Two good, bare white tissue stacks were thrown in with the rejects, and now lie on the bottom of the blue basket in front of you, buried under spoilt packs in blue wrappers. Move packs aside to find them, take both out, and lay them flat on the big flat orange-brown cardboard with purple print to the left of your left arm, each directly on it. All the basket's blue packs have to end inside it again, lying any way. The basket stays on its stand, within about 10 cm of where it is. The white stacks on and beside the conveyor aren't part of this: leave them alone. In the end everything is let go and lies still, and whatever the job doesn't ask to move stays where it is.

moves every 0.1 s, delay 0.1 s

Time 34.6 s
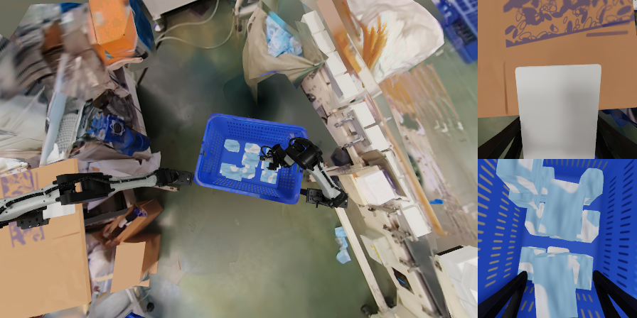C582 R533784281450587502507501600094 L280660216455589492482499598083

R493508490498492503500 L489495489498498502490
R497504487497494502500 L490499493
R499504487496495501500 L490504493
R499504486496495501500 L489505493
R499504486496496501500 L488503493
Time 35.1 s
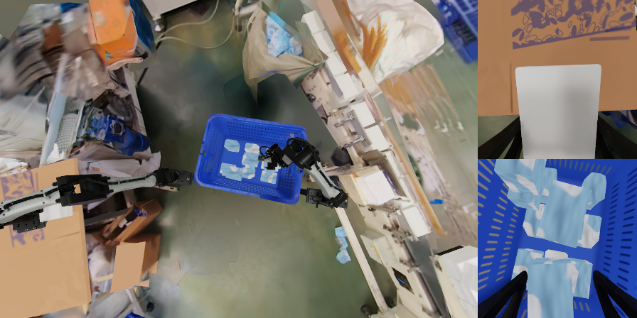C582 R531786281449586501502500600094 L280658214454589492480499598083

R499504488496496501500 L490502493
R500504491497498501500 L492499495
R501502495 L494497496499500503490
L495496497499500503490
L496497498
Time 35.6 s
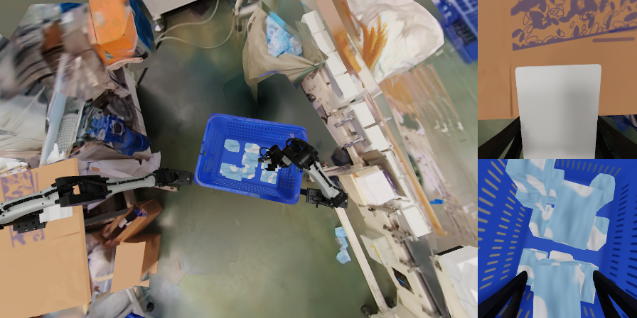C582 R531787278448585497498503600094 L278660213455589491480500598083

L497498499
L498499500
hold
hold
hold
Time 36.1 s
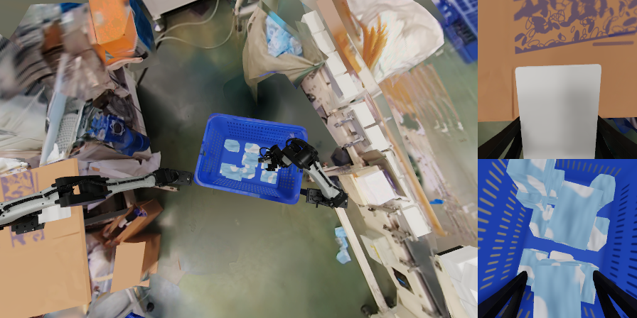C582 R531787278447585497498503600094 L277659212453588490479500598083

hold
R500506500 L497503496
R500511501 L493505492500499498490
R500510501 L493505492
R498505504 L498506496
R495499506 L506507501501500496490
R494498507 L507504502501500496490
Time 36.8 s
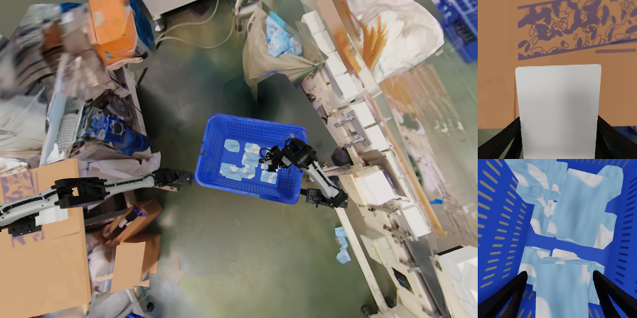C582 R532790276449586495498505600094 L273659209451587489479500598083

R494498507 L507504502501500497490
R494498507 L507504502501500497490
R495498507 L506504502501500497490
R497499504 L506504502501500497490
R499500502 L505503501
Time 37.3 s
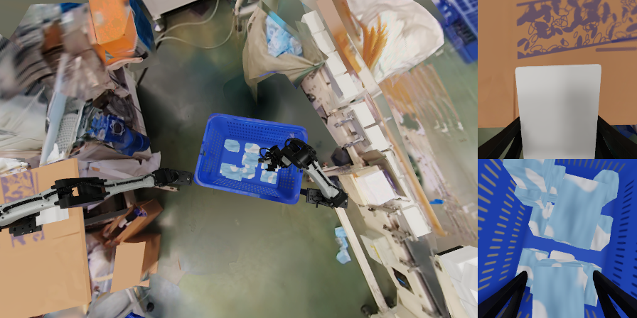C582 R531790278448585496498503600094 L274660210453587490479500598083

L503502501
L502501500
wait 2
R502501496498498499500 L494505496
R503502491497496499500 L489509493500499501490
R508504492497496496500 L483514489
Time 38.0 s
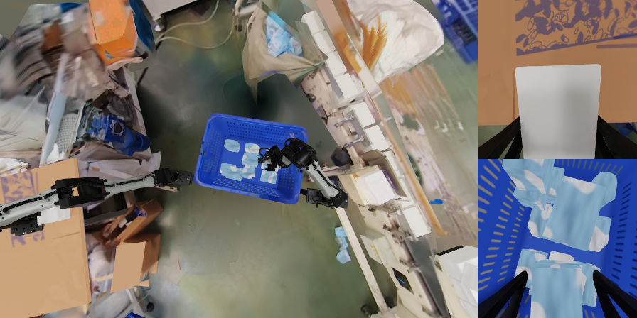C582 R530789278447585497498503600094 L275661210454588490478500598083

R513507492498497493500 L478517486499498501490
R524512492499498487500 L480515488499498502490
R533516494501499481500 L485510491499498504490
R545522493502500475500 L491498495498499506490
R553525491502500471500 L494491497497499507490
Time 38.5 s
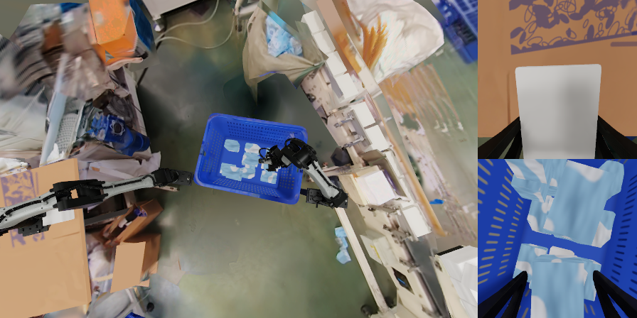C582 R533791278452588496497503600094 L272668207458590490477500597083

R548526492501500473500 L495484498497499508514
R551529493501499472500 L494485497498499507512
R546528494501499476500 L501478500498499508511
R528517496500499485500 L509470502498499508500
R516507500501499491460 L524456508498499509500
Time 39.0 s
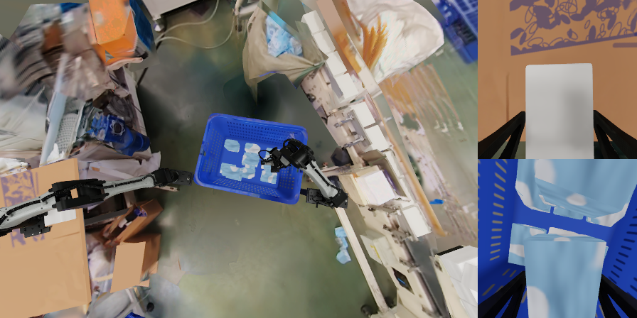C582 R543799277473596499497500600094 L272669207456589490477500597093

R512503500500499494460 L533443511498500511500
R509494501500499495463 L541440527498503511500
R505485504501499497463 L545444540498506509500
R506480503501499497464 L545459557500512505500
R506476502501499497490 L544472569501516502500
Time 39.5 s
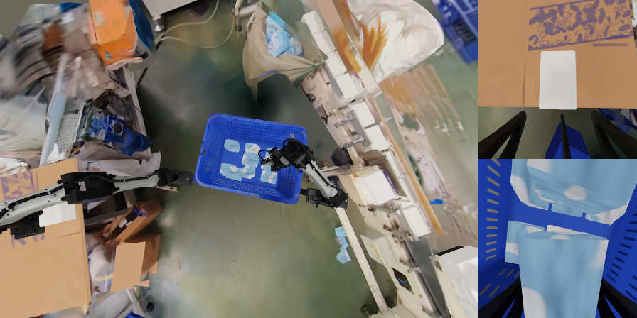C582 R544800277474597500497499600084 L287651212448584486476502597093

R502467504502500499490 L542486578502521500500
R500461504 L543492579502523499500
R499460505502500500490 L541495575502524499500
R499463505501501500490 L540495571501524500500
R500474503 L536498563501522500500
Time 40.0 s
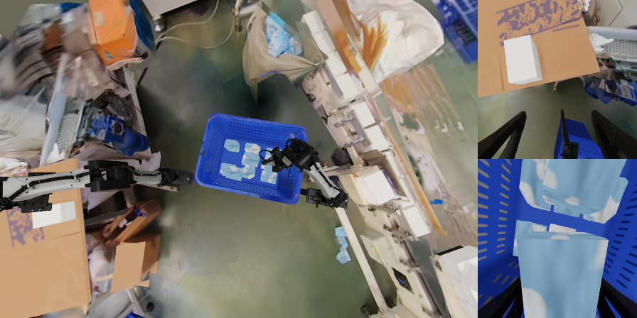C582 R545792276474597501497499600084 L302645237445583497497502600093

R503483499 L533500557501521500500
R504489498 L524503548502518498500
R504489498 L517507542502516497500
R503489499 L511507532502513497500
R503489499 L509505525502510497500
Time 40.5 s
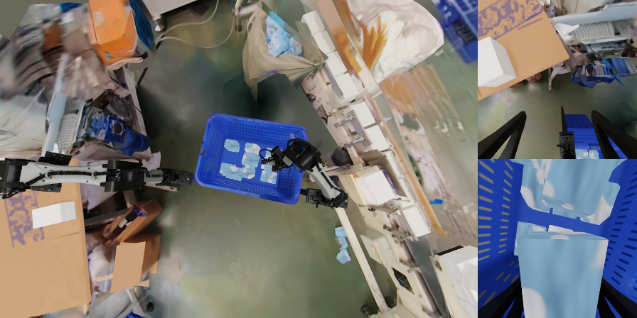C582 R544788277473596501497498600084 L313644257446584509520502598093

R501490501 L507500517502507499500
R500493502 L506499513502506500500
R501497501 L505498510502505500500
R503500499 L505498510502505500500
R503501499 L505498510502505500500
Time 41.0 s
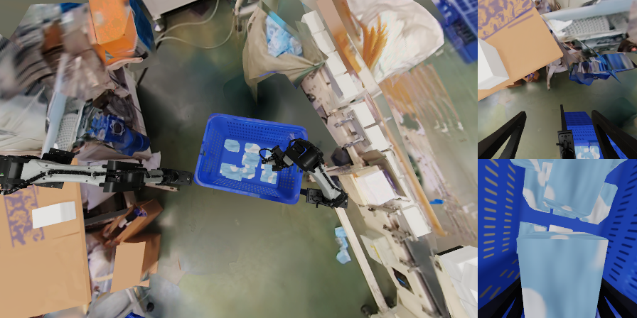C582 R544785277474597501498499600084 L314646261448585512525502597093

L505498510502505500500
L504498508501504500500
L504498505
L502498503
L501499501
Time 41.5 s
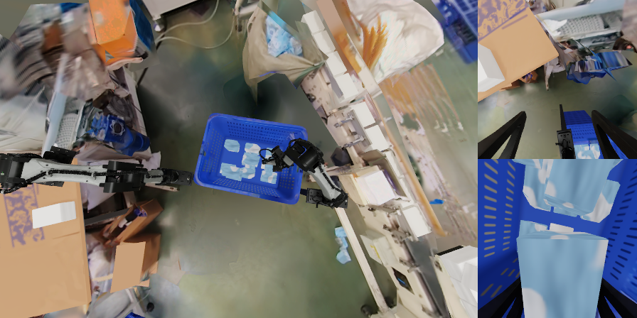C582 R545785277475597501498499600084 L315646263449585515529501596093

hold
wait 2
R499490502 L506500510500504500500
R498479502 L513501520500507500500
R482465509502502502490 L526503536500514500500
R465456518503503503490 L535506545499518500500
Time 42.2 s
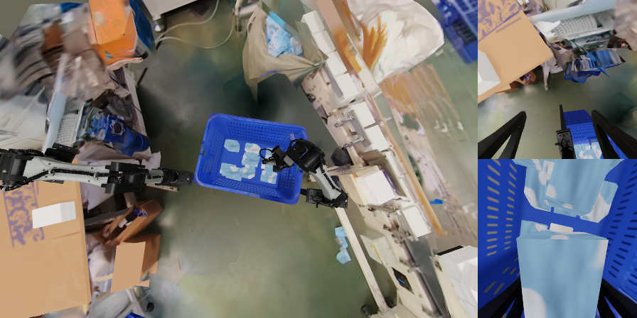C582 R545782277475597501498499600084 L318645268450584519535501594093

R453474511500506500490 L544508553499523500500
R448495502496509497490 L548509556499525500500
R448508498495511495490 L552511554499525500500
R454515496493513494490 L553512551500525500500
R464522496493513492490 L556515546500525500500
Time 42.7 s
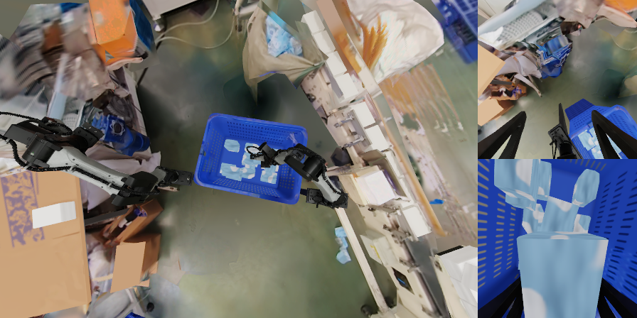C582 R521770284469595507504494600084 L340648292462584538571500570093

R468524498494513492490 L557515543500525501500
R473527498495511493490 L560517539501526502500
R474528498496510494490 L560517536502526502500
R482533497496508494490 L562520530502526502500
R487536497497507494490 L562522527503526502500
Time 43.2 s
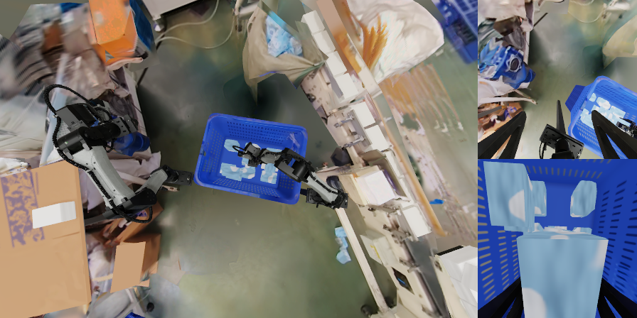C582 R503774286472596507516498599084 L371656308486586550596499529093

R495537497498505495490 L564526521503526502500
R500537497498504496490 L564528517504526502500
R504533496499502497490 L564530512505525502500
R504529496499501497490 L564532508506525501500
R498512500500500499514 L563533504506523500500
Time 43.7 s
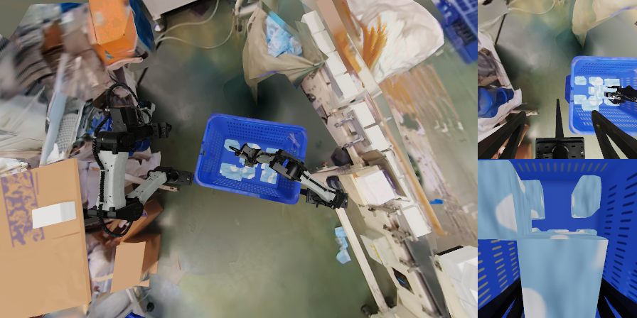C582 R500782286475597506521499598084 L402670310511587548598499480093

R491497505502500501510 L561533502506522500500
R488490506502500502509 L555534502505518500500
R486485507502500502500 L550535502503515501500
R492483504502500501500 L541527504504511499500
R498481500501500500500 L536519504505508498500
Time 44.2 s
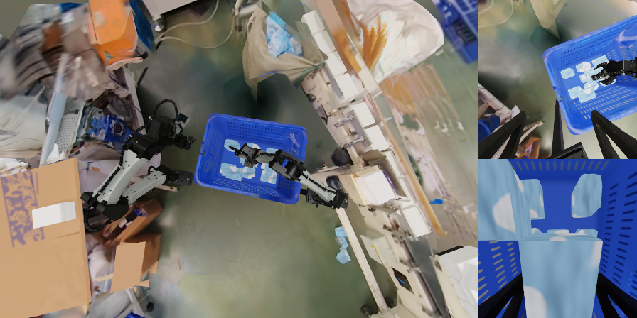C582 R499783286475597506522499598092 L426686304527588539583499445093

R500470499 L527510504506505497500
R502462498 L522507504505503497500
R511464501502511502500 L512505507504499498500
R521468503503523505500 L505505509503497499500
R533480502504534507500 L501503510502495500500
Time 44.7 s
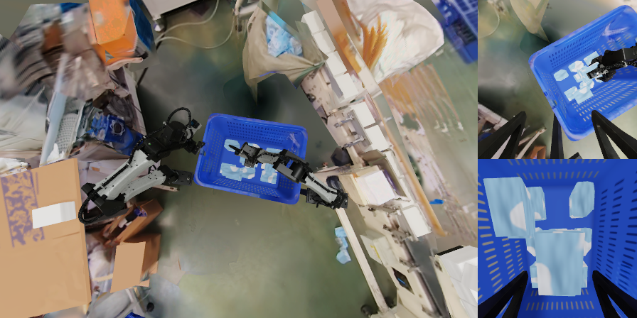C582 R502771285475596507526500597092 L436690301534586538576498435093

R534488505507542510500 L500503509502495500500
R530492508510546512500 L500503509502495501500
R526492512512548513500 L500503509502496501500
R523493516515550514500 L500503507501496501500
R523495516516550513500 L499502505
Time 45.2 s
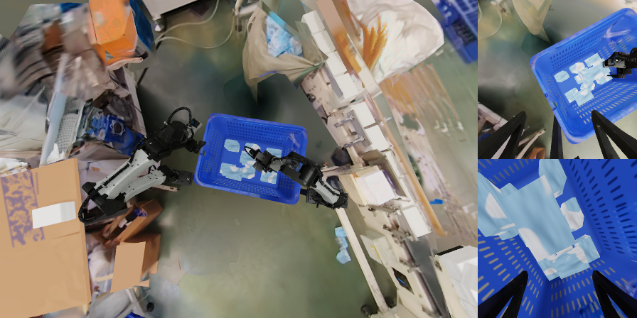C582 R522769280481596522568497573092 L436690302533585540577499436093

R533510511516551509500 L499501503
R544523507516551505500
R543533508516552504500
R545544507516552502500
R545555506515548500500
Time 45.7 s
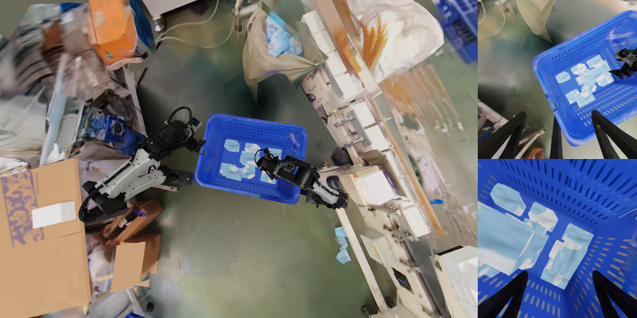C582 R533773281493590542596495528092 L436691303532585541579500438093

R539560507516544501500
R533561505513534500500
R530560501510525499500
R521550501507515498500
R513542502506509498500
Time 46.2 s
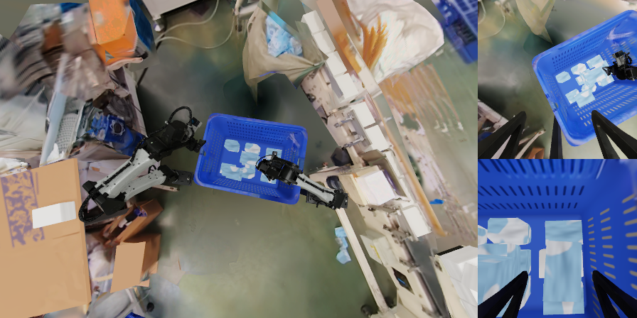C582 R545797281515585551597497477092 L436691303532585541579500438093

R510526502505505498500
R510516501504503497500
R514510499503502495500
R514509499503501495500
R516510497503500494500
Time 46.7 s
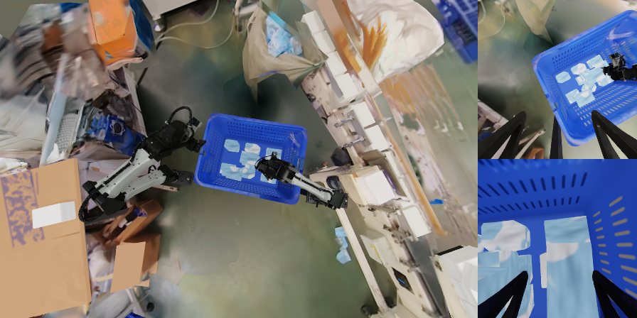C582 R543804283514584552596502471092 L436691303532585541579500438093

R517510496502500494500
R517510496502500494500
R515509497502500495500
R509505499501500497500
R502501501
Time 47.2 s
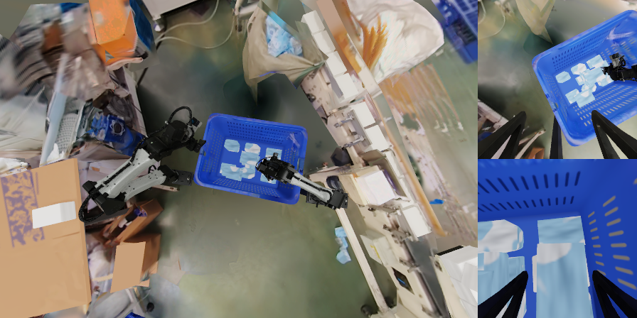C582 R547806282518583553596497471092 L436691303532585541579500438093

R498499502
R498499501
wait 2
R501500501
R502500503499501500500
R501503500496500501500
R500505498493500502500
R497511492486499505500
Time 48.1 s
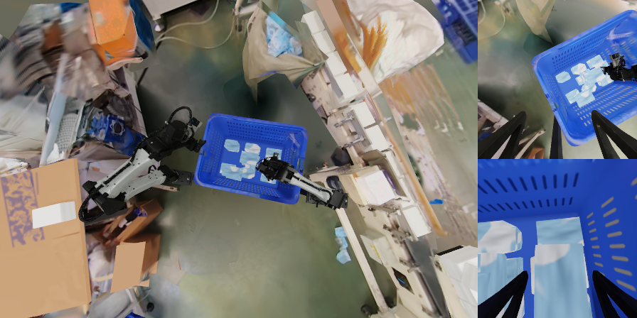C582 R547806282519582554596497471092 L436691303532585541579500438093

R496516488480498507500
R497520484475497509500
R497522481473496510500
R497523482477495509500
R496523484481495508500
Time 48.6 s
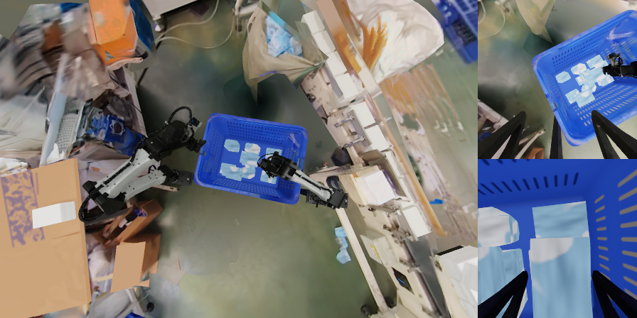C582 R547811280512592537596500471092 L436691303532585541579500438093

R495520487487495505500
R494516490491496504500
R495510493493497503460
R498507493494498502460
R497505493494498503463
